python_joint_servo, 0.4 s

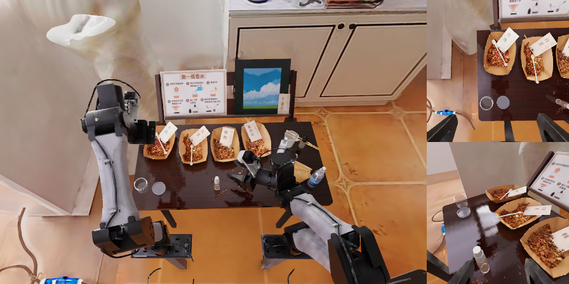R joints 19 58 18 17 -42 -15, 232 -25 143, 42 86 -29, 89 -45 -4, 58. L joints 13 76 98 -83 6 12, 276 281 297, 47 2 -88, 1 -100 -2, 92. Camera -154 30 940, 53 2 -85, 1 -100 -2
right.servo_j([0.327, 1.011, 0.306, 0.296, -0.738, -0.259])
right.gripper.move(0.058)
left.servo_j([0.230, 1.330, 1.705, -1.454, 0.101, 0.203])
left.gripper.move(0.092)

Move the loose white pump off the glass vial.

right.servo_j([0.411, 1.236, 0.275, 0.629, -0.865, -0.289])
right.gripper.move(0.055)
